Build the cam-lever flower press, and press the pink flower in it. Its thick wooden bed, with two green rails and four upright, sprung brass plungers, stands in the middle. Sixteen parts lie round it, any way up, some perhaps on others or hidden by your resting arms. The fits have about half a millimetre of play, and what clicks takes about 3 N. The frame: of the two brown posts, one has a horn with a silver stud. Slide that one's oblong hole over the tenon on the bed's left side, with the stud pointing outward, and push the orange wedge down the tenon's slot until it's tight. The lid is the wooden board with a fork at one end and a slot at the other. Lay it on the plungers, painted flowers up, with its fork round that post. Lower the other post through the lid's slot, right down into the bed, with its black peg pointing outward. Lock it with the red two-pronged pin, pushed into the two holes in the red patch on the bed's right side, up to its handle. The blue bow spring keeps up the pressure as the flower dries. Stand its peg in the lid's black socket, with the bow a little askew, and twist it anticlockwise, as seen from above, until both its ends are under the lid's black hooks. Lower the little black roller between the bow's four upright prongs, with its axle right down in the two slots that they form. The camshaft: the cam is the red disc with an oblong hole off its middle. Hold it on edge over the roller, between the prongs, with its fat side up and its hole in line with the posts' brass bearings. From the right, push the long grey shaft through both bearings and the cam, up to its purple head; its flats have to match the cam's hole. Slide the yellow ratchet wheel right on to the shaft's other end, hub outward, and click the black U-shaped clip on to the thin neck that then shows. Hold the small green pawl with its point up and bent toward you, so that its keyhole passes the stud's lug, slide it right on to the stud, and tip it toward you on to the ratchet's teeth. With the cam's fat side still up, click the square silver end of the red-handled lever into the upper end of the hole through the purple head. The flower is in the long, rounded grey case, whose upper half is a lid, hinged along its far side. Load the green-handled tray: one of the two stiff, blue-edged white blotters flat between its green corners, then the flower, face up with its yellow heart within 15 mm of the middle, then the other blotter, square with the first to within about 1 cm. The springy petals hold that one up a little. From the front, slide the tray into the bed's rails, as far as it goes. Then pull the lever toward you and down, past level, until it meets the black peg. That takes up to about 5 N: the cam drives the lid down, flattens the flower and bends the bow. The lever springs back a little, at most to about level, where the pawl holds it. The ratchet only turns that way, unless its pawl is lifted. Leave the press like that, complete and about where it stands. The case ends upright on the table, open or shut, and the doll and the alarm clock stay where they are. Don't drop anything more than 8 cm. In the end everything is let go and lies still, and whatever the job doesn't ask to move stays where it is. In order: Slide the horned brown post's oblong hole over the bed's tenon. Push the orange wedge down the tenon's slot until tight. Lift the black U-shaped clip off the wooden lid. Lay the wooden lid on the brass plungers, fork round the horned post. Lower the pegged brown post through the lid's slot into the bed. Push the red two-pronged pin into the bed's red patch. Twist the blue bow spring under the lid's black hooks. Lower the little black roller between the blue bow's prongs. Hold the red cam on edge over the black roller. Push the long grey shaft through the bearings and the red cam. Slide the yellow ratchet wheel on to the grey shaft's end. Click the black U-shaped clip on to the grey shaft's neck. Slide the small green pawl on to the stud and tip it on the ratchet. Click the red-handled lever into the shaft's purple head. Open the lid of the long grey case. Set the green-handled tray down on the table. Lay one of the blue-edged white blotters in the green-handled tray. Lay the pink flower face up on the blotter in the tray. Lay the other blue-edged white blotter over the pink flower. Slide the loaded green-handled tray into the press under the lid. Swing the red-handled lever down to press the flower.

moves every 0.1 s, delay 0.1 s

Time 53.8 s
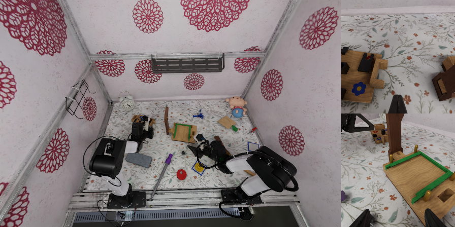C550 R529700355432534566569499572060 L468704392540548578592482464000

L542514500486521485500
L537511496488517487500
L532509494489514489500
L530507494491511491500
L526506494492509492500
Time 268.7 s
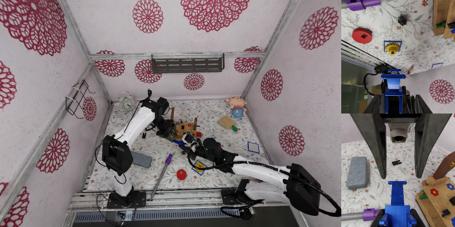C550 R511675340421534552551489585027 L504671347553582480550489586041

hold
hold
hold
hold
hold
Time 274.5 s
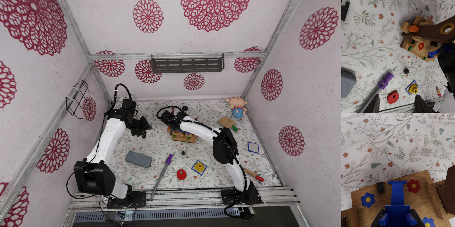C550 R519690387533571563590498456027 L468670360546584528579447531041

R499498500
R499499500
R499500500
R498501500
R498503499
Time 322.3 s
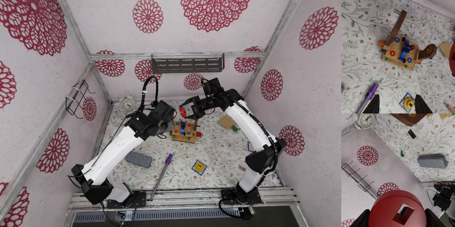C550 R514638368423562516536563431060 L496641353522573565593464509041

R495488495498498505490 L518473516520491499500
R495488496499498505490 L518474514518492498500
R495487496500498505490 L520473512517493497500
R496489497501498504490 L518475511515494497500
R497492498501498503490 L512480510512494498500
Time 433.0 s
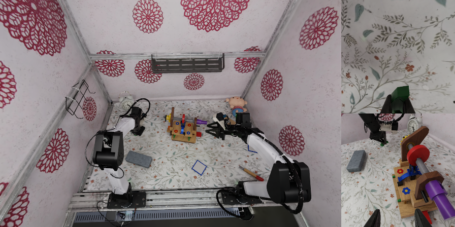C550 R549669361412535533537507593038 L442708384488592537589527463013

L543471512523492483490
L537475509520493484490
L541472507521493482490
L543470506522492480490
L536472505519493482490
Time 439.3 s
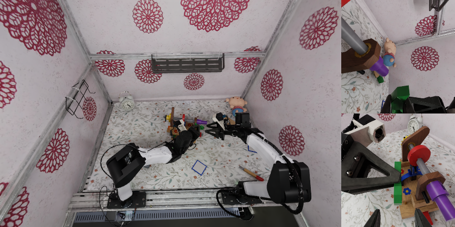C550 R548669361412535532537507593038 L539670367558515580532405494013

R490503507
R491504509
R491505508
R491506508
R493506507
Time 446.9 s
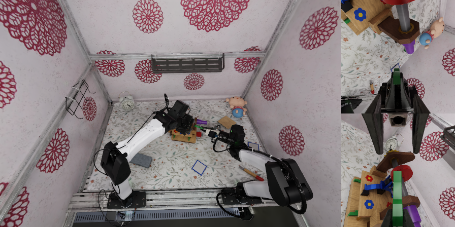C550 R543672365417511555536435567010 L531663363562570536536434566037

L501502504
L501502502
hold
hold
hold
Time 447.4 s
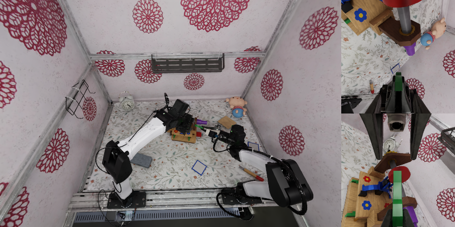C550 R543672365417511555536435567010 L531663364562570535536435567037

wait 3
L506504501500499500500
L511508502500498501500
L511508502
L512507503
L511505504
L511503505503499499500
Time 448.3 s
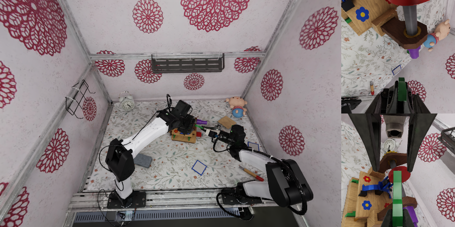C550 R543672365417511555536435567010 L533667364561572533536437569037

L509501505503499499500
L508501504503499499500
L508501504503499499500
L509502505503499499500
L510504504
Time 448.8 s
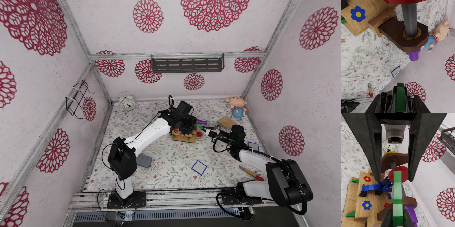C550 R543672365417511555536435567010 L535669366561571534535437569037

L509504504
L507501503
L505498502503500500500
L504496502503500500500
L504497501
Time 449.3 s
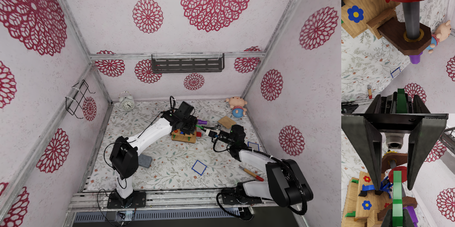C550 R543672365417511555536435567010 L537670367561571534535437569037

L503498500
L503500500
L503500500
hold
hold
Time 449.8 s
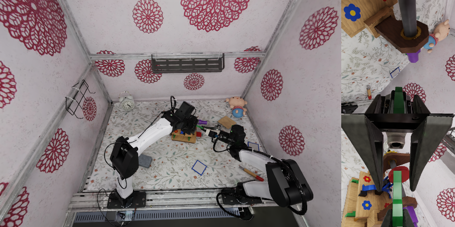C550 R543672365417511555536435567010 L537670367561571535535436568037

hold
hold
L500500500500500500463
L500500500500500500463
L500500500500500500485
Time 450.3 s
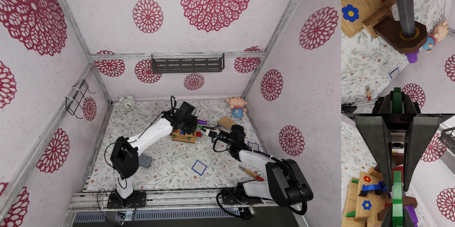C550 R543672365417511555536435567010 L538670367561571536535435568010

L500500500500500500492
L500500499500500500492
L500500499500500500492
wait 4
R500500500500500499526
R500500500500500499526
R500500500500500500520
hold
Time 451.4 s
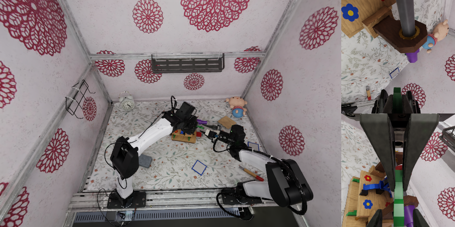C550 R543673365417512555536435567034 L538670367561571536535435568010

R500498501
R500498501
R505497497
R509496495
R512496493
R510496493
R507497492
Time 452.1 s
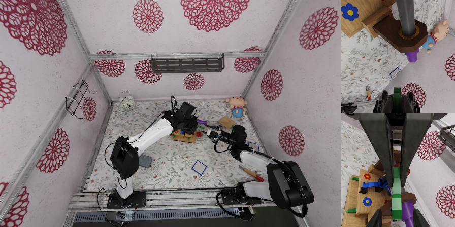C550 R546672364418511556537435566034 L538670367561571536535435568010

R506499491
R507499490
R508499490
R508499491
R505500492
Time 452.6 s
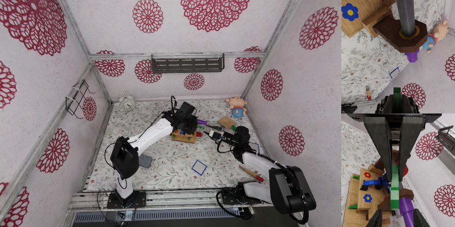C550 R549671362418510556537434566034 L538670367561571536535435568010

R503501494
R501501495
R501501496
R501500496
R501500497
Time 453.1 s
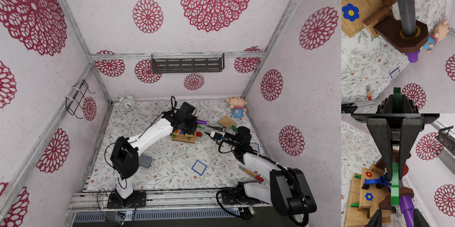C550 R549671362418511556536435567034 L538670367561571536535436568010

R501500497
hold
hold
hold
hold
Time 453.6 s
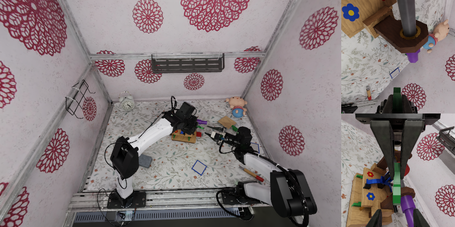C550 R549671361417511555536435567034 L538670367561571536535436568010

hold
L489496509504501502492
L479492517507502504492
L469488523512505507492
L461483527514506510492
L463481522514507510492
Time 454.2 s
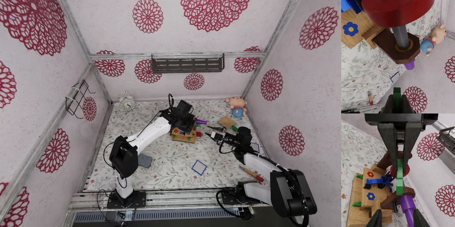C550 R549671361417511555536435567034 L531670373558571540540433562010

L464478519515508511492
L463476518516509512492
L463475518516509512492
L460474519517509513492
L459474519517510514492
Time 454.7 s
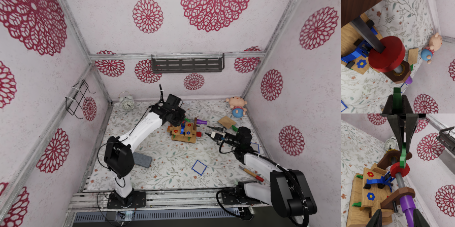C550 R549671361417511555536435567034 L517665381552572546553430548010

L463477516515509513492
L462477515515509514492
L460477514516510516492
L466479512514509514492
L463478514515509516492
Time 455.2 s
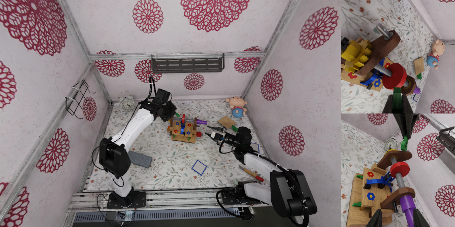C550 R549671361417511555536435567034 L502661387545572553568434532010

L462478514515510518492
L469480511513509515492
L466480512513509517492
L464481513514510519492
L460481516515511522492
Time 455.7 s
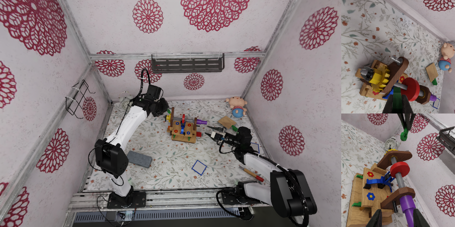C550 R549671361417511555536435567034 L490657392537572558582445516010

L458482518516512524492
L461483518515512525492
L465485519514513526492
L470489520513512526492
L472495521511512527492
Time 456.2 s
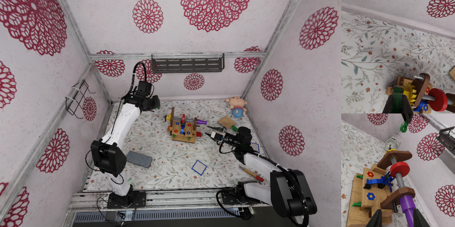C550 R549671361417511555536435567034 L476652399526570566595468497010

L490510523509512527492
L506520525507512527492
L523525520506509520492
L533524514505506513492
L533519510504503507492
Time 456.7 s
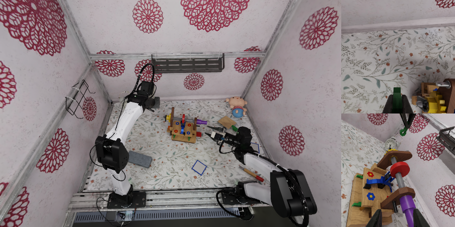C550 R549671361417511555536435567034 L478659404516572568598494483010

L523515509503500504492
L517515509502499503492
L515515507502498502492
L514514506
L515514505
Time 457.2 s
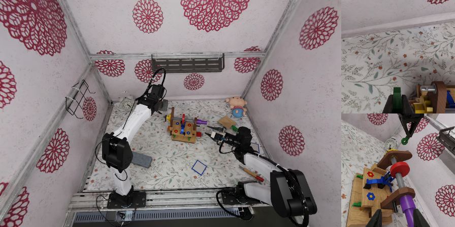C550 R549671361417511555536435567034 L487662404515570570598498480010

L511512506
L508511506
L508511505
L509510504
L511509503
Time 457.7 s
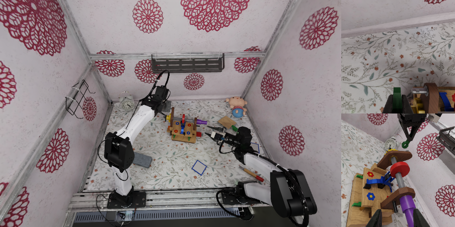C550 R549671361417511555536435567034 L490664404515570570598498481010

L510508504
L506507505
L504505506
L502504506
L502504506
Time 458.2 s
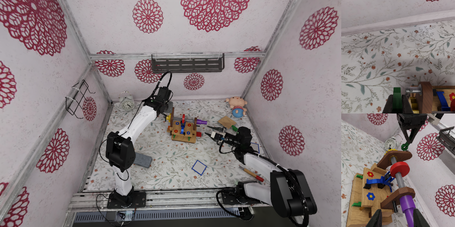C550 R549671361417511555536435567034 L492665403515570570598498481010

L502504506
L502504506
L503503505
L502499504
L502495502
L501494502
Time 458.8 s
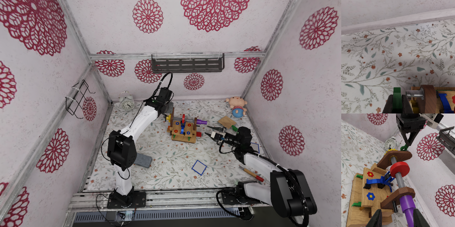C550 R549671361417511555536435567034 L493667405514570570598499482010

L500497501
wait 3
L498501501
L497501503500499499492
L497501503
L498501502
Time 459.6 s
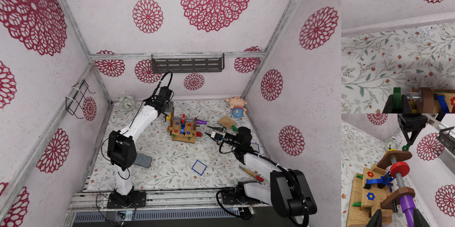C550 R549671361417511555536435567034 L493666405514569571598498482010

L502502500
L504502499499501500492
L505502499
L505502499
L506503498
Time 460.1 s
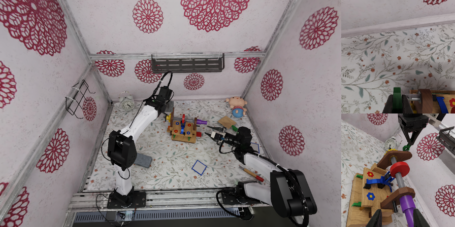C550 R549671361417511555536435567034 L493665406514569571598498482010

L505504497
L505504498
L505504498
L507504497
L506504497
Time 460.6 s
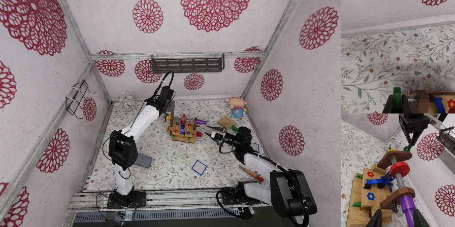C550 R549671361417511555536435567034 L495665406513569572599499483010

L505504497
L505504497
L505504497
L505504497
L505504497
L505504497
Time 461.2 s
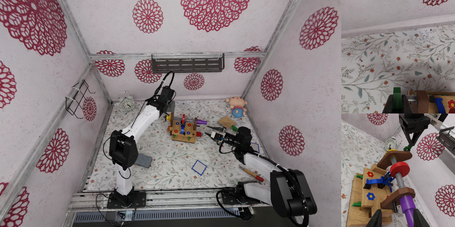C550 R549671361417511555536435567034 L495665406512569572599499484010

L504503497
L504503497
L503501498
hold
L495500501
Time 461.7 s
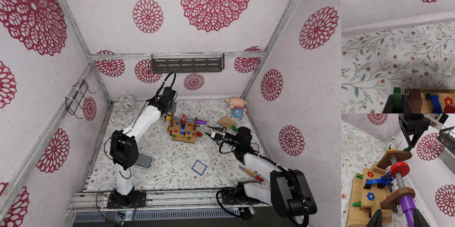C550 R549671361417511555536435567034 L498666404515570570598498481010

L494500502
L495500501
L496500501
L497500500
L497500500
L497500500
L497500500
L497500500
L497500500
L497500500
L497500500
L498500500
L498500500
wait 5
L503500499
L505500499
L508500498
L511500498
L513500498
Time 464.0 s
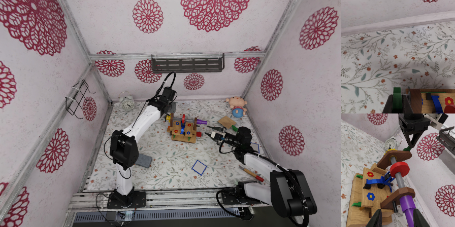C550 R549671361417511555536435567034 L497666404514570570598498482010

L515500497500502499492
L515500498
L514501499
L512501500
L512501500
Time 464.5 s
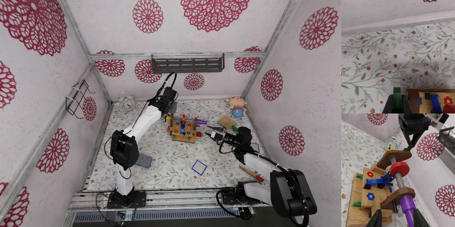C550 R549671361417511555536435567034 L497666404513570570598499482010

L512501500
L512501500
L511501500
L507500500
L503500500
L502500500
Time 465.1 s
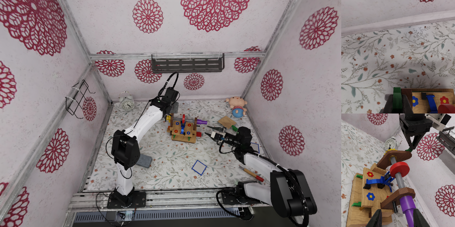C550 R549671361417511555536435567034 L500666404514570570598499481010

L502500501
hold
L500500500504500499492
L499500499508499498492
L498500498514500497492
L498500495517500497492
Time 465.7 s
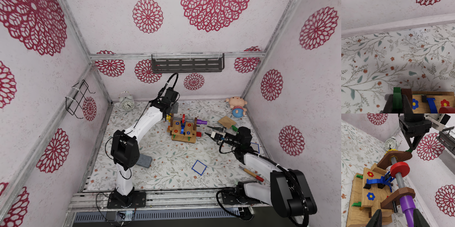C550 R549671361417511555536435567034 L500666404515565575598498482010

L498500495519500498492
L498500495519500498492
L498501495520501499492
L498501495520501499492
L498501495520500499492
